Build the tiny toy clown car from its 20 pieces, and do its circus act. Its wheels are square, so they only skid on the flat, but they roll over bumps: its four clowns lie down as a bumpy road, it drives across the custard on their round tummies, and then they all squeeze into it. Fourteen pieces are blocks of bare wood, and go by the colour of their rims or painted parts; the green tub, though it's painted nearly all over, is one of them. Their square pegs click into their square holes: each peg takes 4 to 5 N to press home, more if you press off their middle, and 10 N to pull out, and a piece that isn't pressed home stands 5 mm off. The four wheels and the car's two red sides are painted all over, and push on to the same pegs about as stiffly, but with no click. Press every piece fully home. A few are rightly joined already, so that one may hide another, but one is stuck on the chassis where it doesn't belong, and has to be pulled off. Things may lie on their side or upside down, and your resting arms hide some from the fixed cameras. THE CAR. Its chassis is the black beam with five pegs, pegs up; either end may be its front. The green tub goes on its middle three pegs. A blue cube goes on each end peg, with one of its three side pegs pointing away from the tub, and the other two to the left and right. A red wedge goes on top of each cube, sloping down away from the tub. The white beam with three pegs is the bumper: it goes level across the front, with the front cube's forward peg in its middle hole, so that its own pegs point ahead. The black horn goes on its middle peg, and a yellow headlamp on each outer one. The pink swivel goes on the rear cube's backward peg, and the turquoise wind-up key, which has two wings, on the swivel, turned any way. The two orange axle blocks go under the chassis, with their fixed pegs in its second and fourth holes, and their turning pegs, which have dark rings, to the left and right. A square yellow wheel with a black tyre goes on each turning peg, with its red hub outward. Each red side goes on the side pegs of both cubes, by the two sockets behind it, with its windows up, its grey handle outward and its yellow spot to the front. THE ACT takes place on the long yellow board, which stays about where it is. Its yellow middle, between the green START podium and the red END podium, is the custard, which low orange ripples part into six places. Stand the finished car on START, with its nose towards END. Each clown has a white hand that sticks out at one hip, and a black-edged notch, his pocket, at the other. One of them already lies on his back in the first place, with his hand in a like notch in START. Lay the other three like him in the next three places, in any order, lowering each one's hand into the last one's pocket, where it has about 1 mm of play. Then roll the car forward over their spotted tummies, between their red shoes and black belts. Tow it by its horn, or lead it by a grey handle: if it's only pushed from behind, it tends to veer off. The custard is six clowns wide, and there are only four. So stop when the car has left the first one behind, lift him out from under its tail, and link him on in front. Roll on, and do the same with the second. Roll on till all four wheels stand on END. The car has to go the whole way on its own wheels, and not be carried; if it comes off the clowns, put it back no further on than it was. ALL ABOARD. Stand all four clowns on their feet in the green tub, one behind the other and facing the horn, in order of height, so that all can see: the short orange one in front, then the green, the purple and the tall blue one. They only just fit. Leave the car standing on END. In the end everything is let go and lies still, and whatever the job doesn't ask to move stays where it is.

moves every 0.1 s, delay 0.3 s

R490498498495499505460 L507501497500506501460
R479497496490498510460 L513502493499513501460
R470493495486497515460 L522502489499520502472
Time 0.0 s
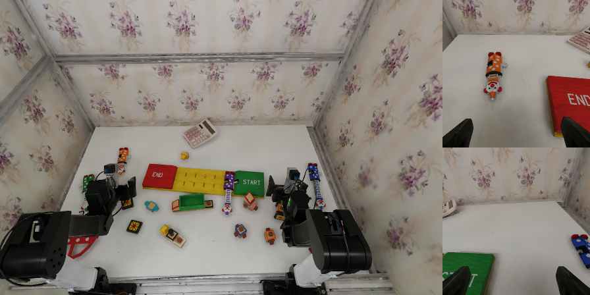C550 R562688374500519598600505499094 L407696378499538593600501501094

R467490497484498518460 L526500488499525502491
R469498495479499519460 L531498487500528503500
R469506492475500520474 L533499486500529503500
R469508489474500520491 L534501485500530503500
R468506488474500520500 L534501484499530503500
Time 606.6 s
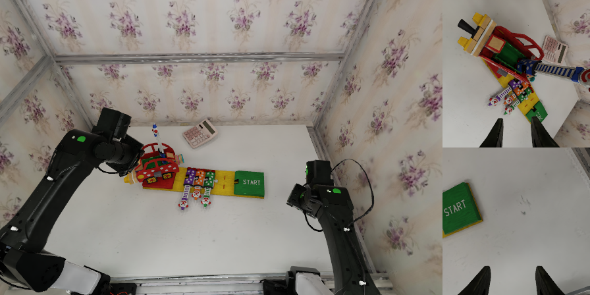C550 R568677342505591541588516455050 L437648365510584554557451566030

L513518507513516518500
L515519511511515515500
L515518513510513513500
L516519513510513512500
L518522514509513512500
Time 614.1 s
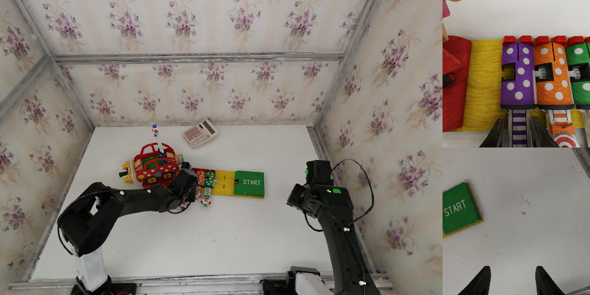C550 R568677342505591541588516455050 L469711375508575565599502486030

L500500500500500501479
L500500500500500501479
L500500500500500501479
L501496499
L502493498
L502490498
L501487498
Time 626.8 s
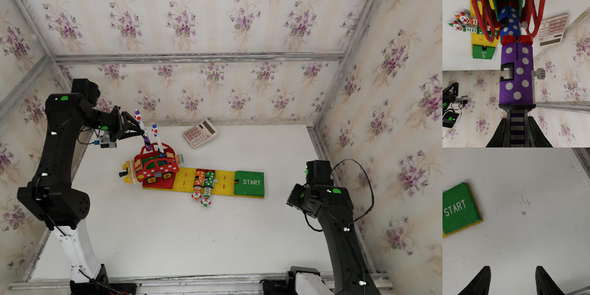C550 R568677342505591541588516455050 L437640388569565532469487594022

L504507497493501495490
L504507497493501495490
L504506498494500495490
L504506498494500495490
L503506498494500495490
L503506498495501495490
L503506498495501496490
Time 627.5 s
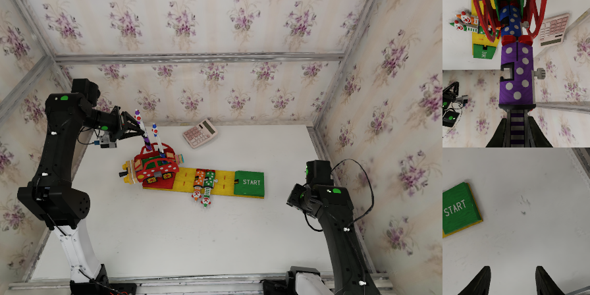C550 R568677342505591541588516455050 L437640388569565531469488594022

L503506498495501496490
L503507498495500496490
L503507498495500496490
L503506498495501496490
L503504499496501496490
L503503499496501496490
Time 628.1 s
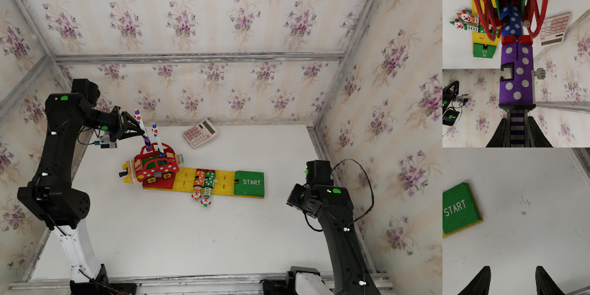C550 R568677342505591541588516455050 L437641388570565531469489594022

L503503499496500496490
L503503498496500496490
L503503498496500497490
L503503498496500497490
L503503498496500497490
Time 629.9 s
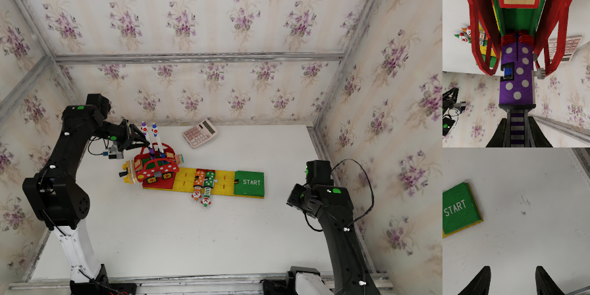C550 R568677342505591541588516455050 L438657390570567524468499595022

L507502498
L507502499
L507501498
L506498498
L505497497
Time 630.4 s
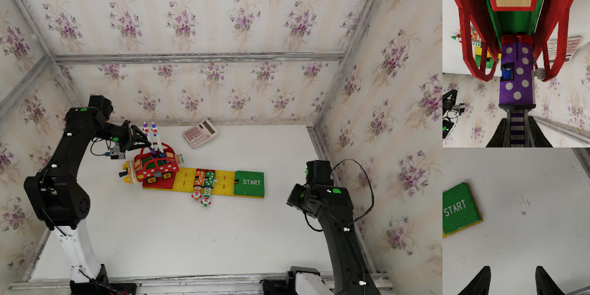C550 R568677342505591541588516455050 L438660391570567524469499595022

L505496497
L505496497
L504496497
L504496496
L504496496
L504496496
L504496496
L504496496
L504496496
L504495496
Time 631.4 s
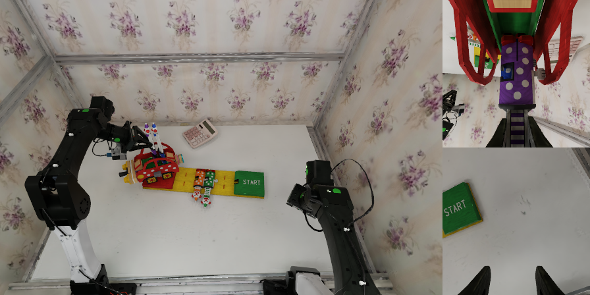C550 R568677342505591541588516455050 L439661391571567524469499595022

L503495497
L502496498
L502497498
L502497498
L502497498
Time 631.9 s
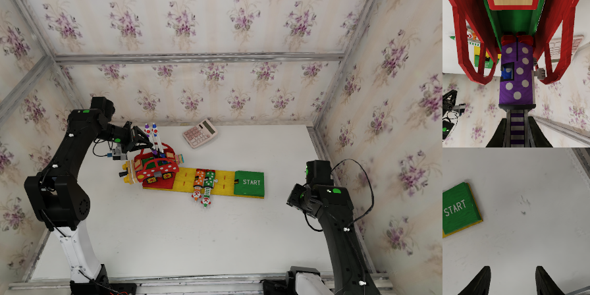C550 R568677342505591541588516455050 L440661391571566525469498595022

L502497498
L502497498
L502497498
L502497498
L501497498
L500498498
L500498498
L500498498
hold
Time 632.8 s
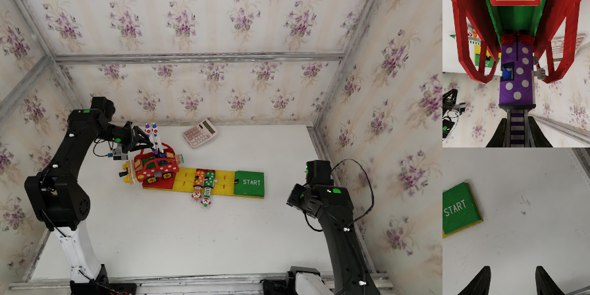C550 R568677342505591541588516455050 L440660391572565524469498595022

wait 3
L500500499
L501500500
L501503501
L501504501
L500506502499500500490
L499508503
L499510503498500500490
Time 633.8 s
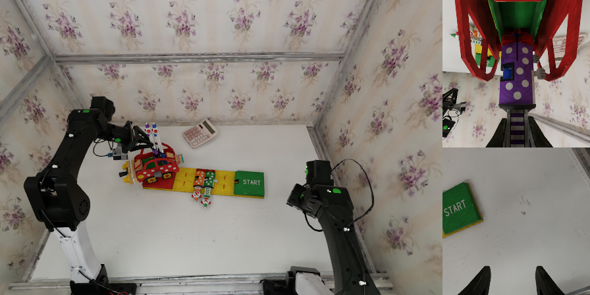C550 R568677342505591541588516455050 L440660391572565524469498595022

L500512504
L499514505497500500490
L499516505496500500490
L499517506496500500490
L499519506495500500490
L499519506496500500490
L499519506496500500490
L499517506496500500490
L499517506496500500490
L500519504498500500490
L501521503499499500490
L501522502500499500490
L501515502
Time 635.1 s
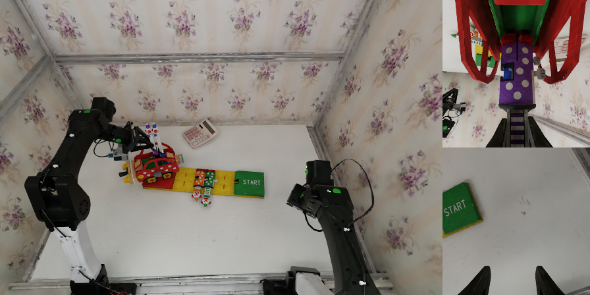C550 R568677342505591541588516455050 L441661391572565524469499595022

L500508503503499501490
L500507502
L499506503
L499506503
L499505503
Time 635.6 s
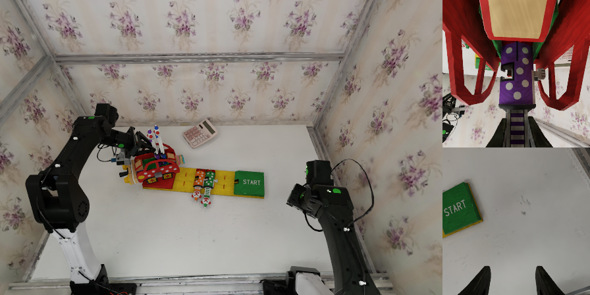C550 R568677342505591541588516455050 L441667390572565524469500595022

L499505503
L499504502
L499504502
L499504502
L499504502
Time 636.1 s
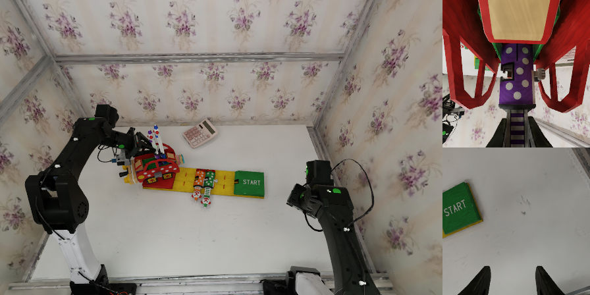C550 R568677342505591541588516455050 L441667390572565524469499595022

L499504502
L499504502
L499504502
L499504502
L499504502
L499504502
L500503502
L500503501
L500503501
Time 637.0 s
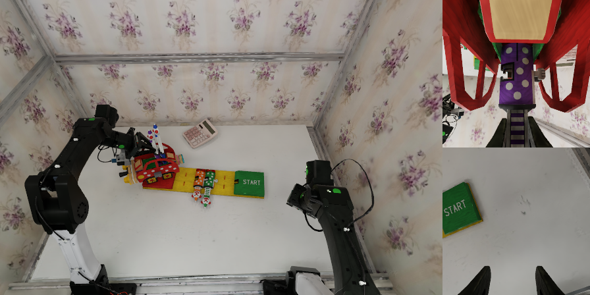C550 R568677342505591541588516455050 L441667390572565525468499595022

L500503501
L500503501
L500503501
L500503501
L500503501
L500503501
L500503501
L500503501
L500503501500500500515
L500503501500500500515
L500502501500500500513
hold
L498500499
L498500498
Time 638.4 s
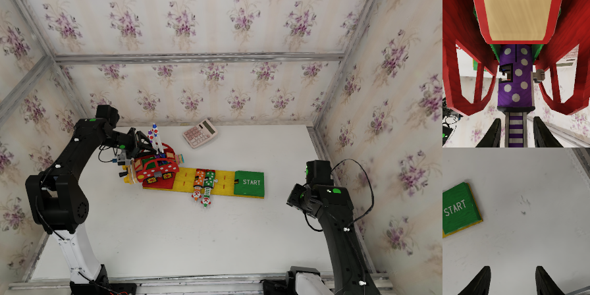C550 R568677342505591541588516455050 L441668391572565525469498595035

L487492495498499500494
L477485492497499500494
L466474483
L456465477
L463472464499504502500
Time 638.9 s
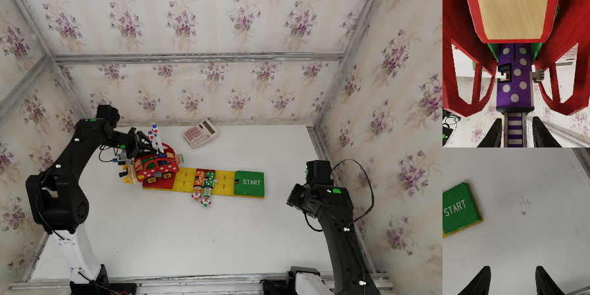C550 R568677342505591541588516455050 L441668391572565525469497595032

L475478452500509504500
L498486450503515507500
L513490452506519510500
L520497458507521513500
L521503464508521515500
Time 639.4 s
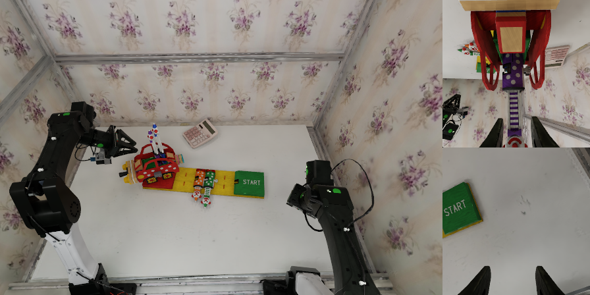C550 R568677342505591541588516455050 L426660385569568526469494595030

L519507469508520516500
L517507471509519516500
L516506474511518516500
L516505476512518516500
L516505478512518516500
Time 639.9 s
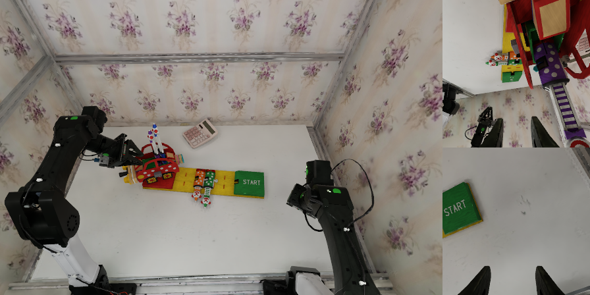C550 R568677342505591541588516455050 L437662371562577515500481598030

L516505480513518517500
L515507482512517517500
L514507484512517517500
L513508487513517516500
L513509489513517516500
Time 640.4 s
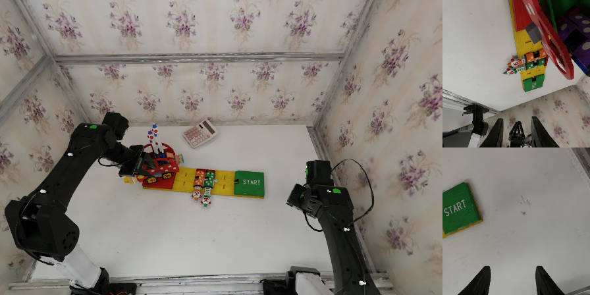C550 R568677342505591541588516455050 L447665362551585511527472592030

L513510492514517516500
L514510495514517516500
L514511499515517516500
L514512501515517515500
L513514505515517515500
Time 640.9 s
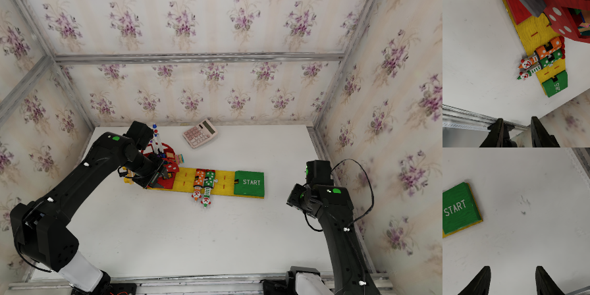C550 R568677342505591541588516455050 L458672356536592512557468576030

L513516508515517515500
L515519513514517516500
L516524516514518516500
L516527518514518517500
L516526518514518516500
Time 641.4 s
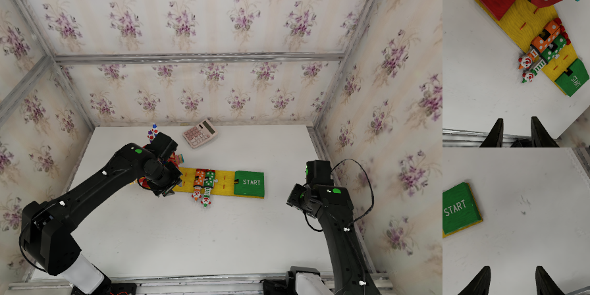C550 R568677342505591541588516455050 L468677354525594521578467554030

L516524519515518516500
L517524520515518516500
L517524520515518516500
L517524521515519517500
L517524521515519517500
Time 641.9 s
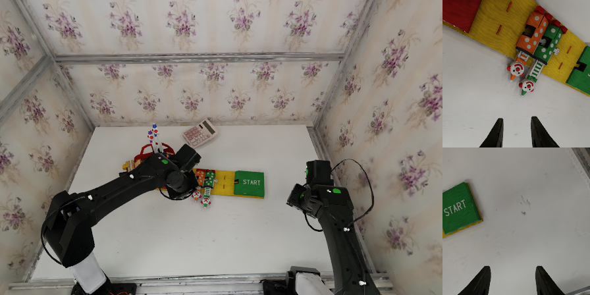C550 R568677342505591541588516455050 L478688358516594530593475528030

L516523520514517516500
L510515518512513512500
L507511517510511511500
L505509516510509510500
L505510514508508509500
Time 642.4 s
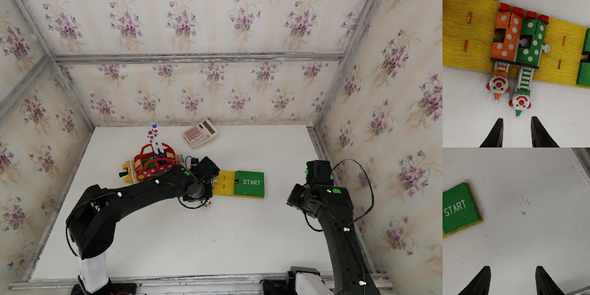C550 R568677342505591541588516455050 L487698361510591541599489502030

L504510513507506508500
L503508512506506507500
L502507511506505507500
L500505510504503506500
L497506510503501505500
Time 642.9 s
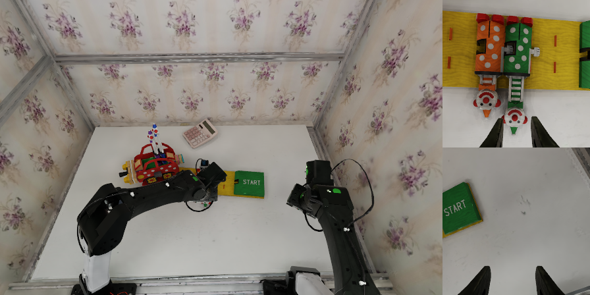C550 R568677342505591541588516455050 L490701364508588547600495492030

L496506511502500504500
L495506513503500504500
L496506512502500504500
L495504510502500503500
L495502509502499503500
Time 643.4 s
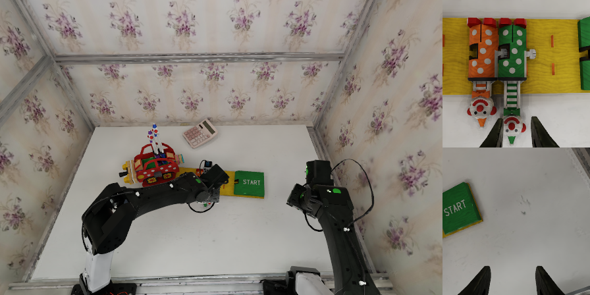C550 R568677342505591541588516455050 L492704365508587549599498488030

L494500508502499503500
L494501508502499503500
L493501508501499503500
L493501507501499503500
L493501507501499503500
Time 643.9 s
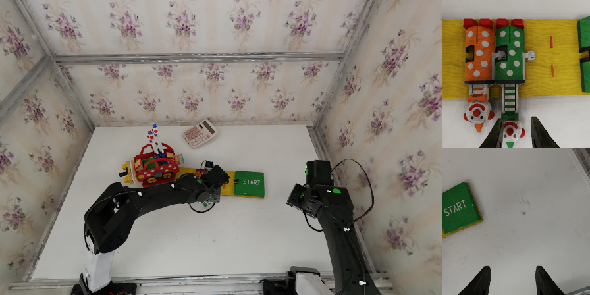C550 R568677342505591541588516455050 L492705366508587549599498487030

L493501507501499503500
L493501507501499503500
L493501507501499503500
L493501507501499503500
L494501506501499503500
L495501505
L498500503
L499499502
L500499502
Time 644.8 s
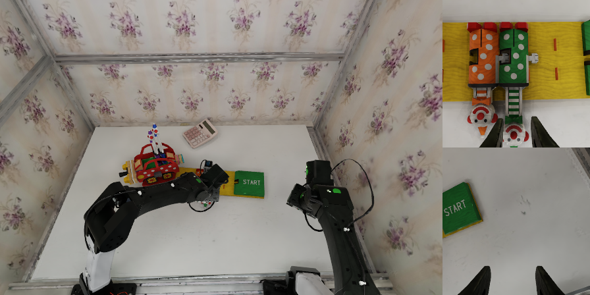C550 R568677342505591541588516455050 L491705367506586550599500487030

L500499502
L500499502
L500499502
L500498502
L500498502
L500498501
L500498501
L500497501
L500498501
L500502505
L500506509
L501508511
L502507511
L505504509
L507502508502502498500
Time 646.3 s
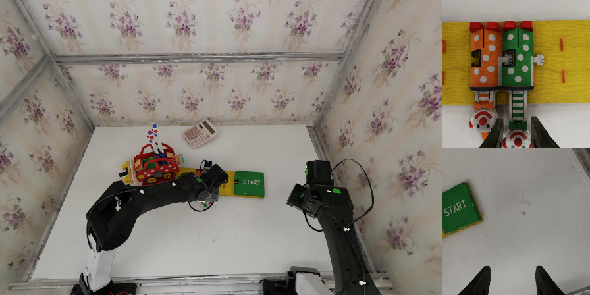C550 R568677342505591541588516455050 L490707368504587550599502488030

L506503507
L505505507
L504505507
L504503506
L504500504
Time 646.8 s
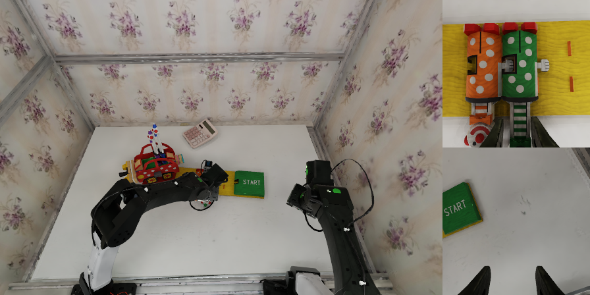C550 R568677342505591541588516455050 L490711371504586550599503487030

L504498502
L504498502
L504498502
L504498502
L504498501
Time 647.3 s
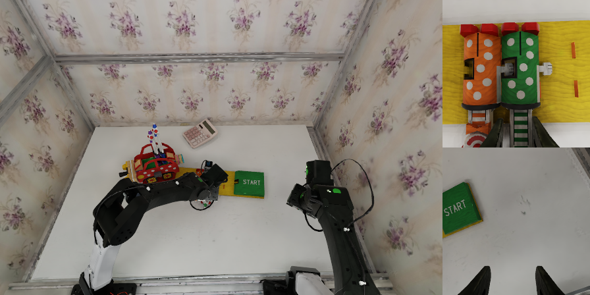C550 R568677342505591541588516455050 L490712372504586550599503487030

L504498501
L504498501
L504498501
L504498501
L504498501
L503498501
L503499501
L503499501
L503499500
L502499500
L502499500
L502499500
L502499500
L502499500
L502499500
L502499500
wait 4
L500500500500499500470
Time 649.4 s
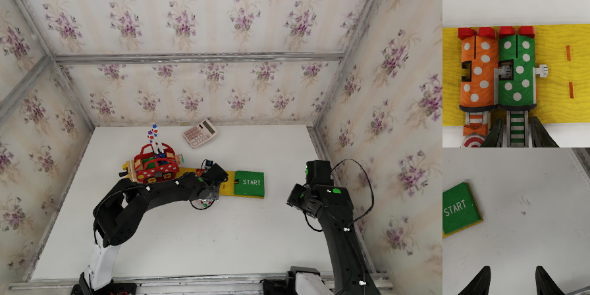C550 R568677342505591541588516455050 L491711372505586551599502486030

L500500500500499500470
L500500500500499500479
L500500500500500500479
L500500500500500500479
L500497500
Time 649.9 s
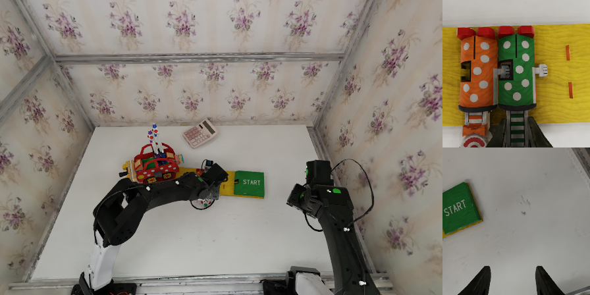C550 R568677342505591541588516455050 L491711372506586551599502486022

L500494500
L500491500
L499489500
L499487500
L499485499
L498483499
L498482499
L498481499
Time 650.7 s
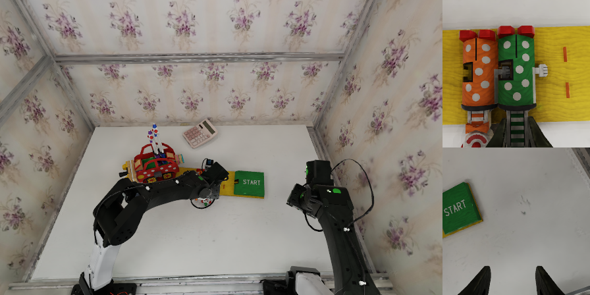C550 R568677342505591541588516455050 L491710372505586550599502486022

L499478499
L499477500
L498475499
L498477499
L498479499
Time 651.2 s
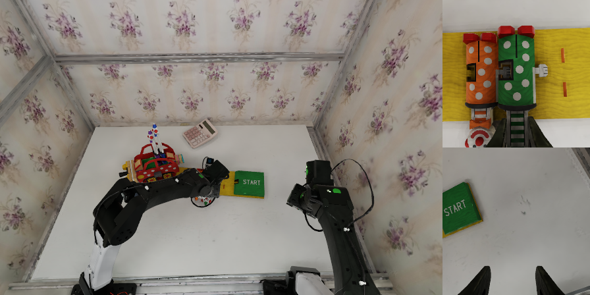C550 R568677342505591541588516455050 L491708372504587549599503486022

L499480500502499498490
L499479500503499497490
L500470491503500497490
L500462480503500497490
L493456474499495493490
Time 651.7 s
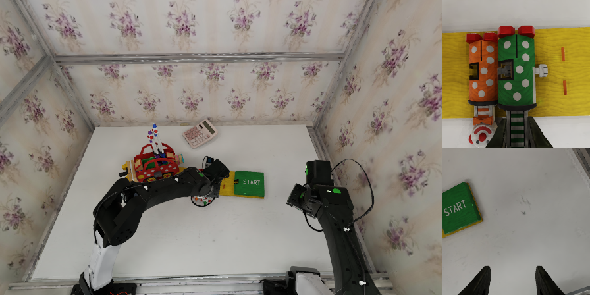C550 R568677342505591541588516455050 L491707372504588548599504486022

L484456472496489490490
L476464471491484487490
L472472471488482487490
L470477472486480486490
L471479472485480485490
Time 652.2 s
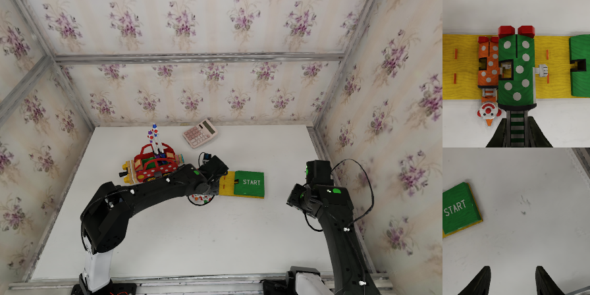C550 R568677342505591541588516455050 L491695367509587549599496490022

L473478471485480485490
L474477470485480484490
L475477470485480484490
L475478470485481484490
L475479471484481484490
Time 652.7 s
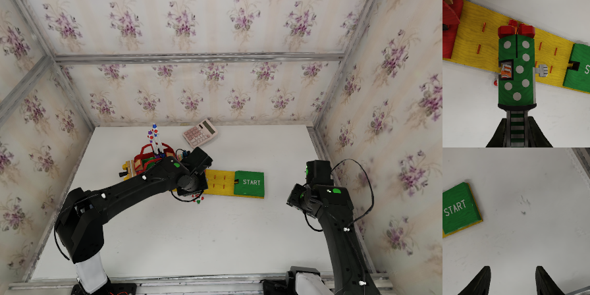C550 R568677342505591541588516455050 L482686361515591538596478516022

L476480471484481484490
L477480472484481484490
L477480473484482484490
L478480475484482483490
L478480477484482483490
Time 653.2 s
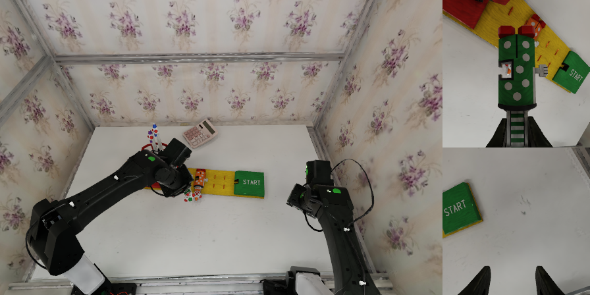C550 R568677342505591541588516455050 L472676355527592528581463546022

L479480479484483483490
L480480481484484482490
L481479483484484482490
L482477485484484481490
L484474488485485480490
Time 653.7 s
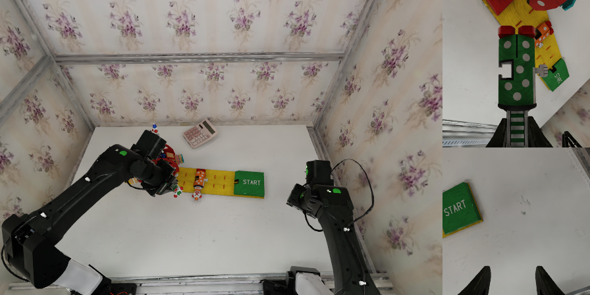C550 R568677342505591541588516455050 L463668352538590523560458567022

L486471491486485479490
L487468494487486479490
L488467495487486478490
L488468497486486478490
L488470498485486478490
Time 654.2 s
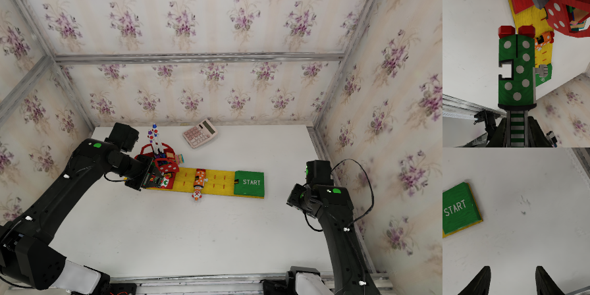C550 R568677342505591541588516455050 L453662353551584518533461586022

L489473499484486478490
L490475500484486478490
L490474501484486477490
L490472503484486477490
L489471507484486476490
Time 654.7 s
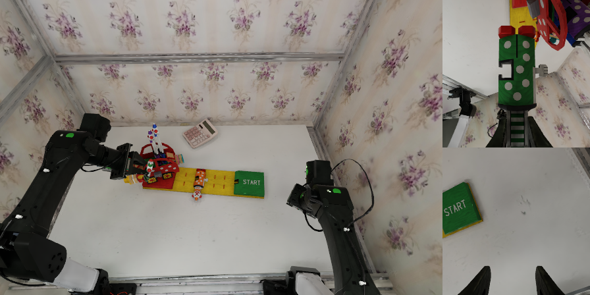C550 R568677342505591541588516455050 L444652358565573522504468595022

L489471509484486476490
L492475517486489479490
L495479524488491481490
L499483524490494484490
L502489523491497487490
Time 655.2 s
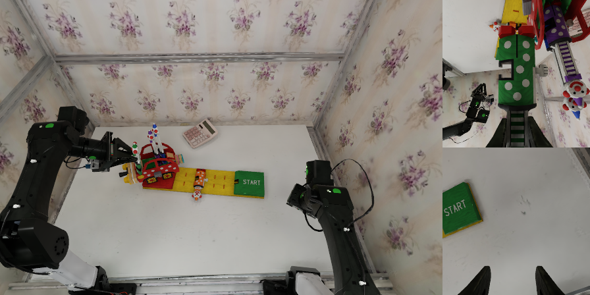C550 R568677342505591541588516455050 L435644365574561528478483596022

L505492520494499490490
L506494517495501492490
L507495509496501493490
L508495507496502494490
L508496504496502494490
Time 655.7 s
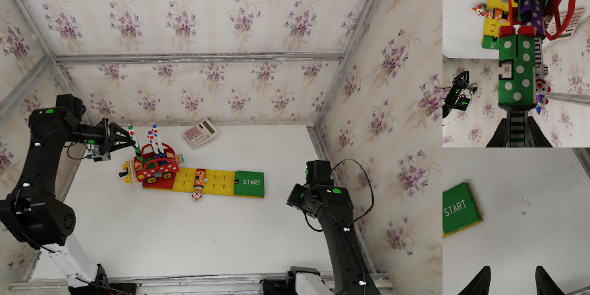C550 R568677342505591541588516455050 L432641378578555530469492595022

L507496504497501494490
L508498502496501494490
L508496500496502495490
L508495501498502495490
L508497501497502495490
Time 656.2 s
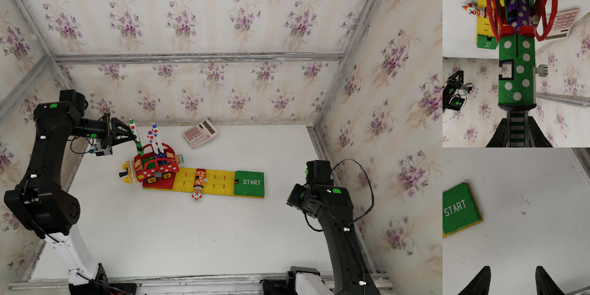C550 R568677342505591541588516455050 L431642384578555530468494595022

L509498500497502495490
L509498500497502495490
L509497497497502495490
L509496495497502495490
L509494494497502495490
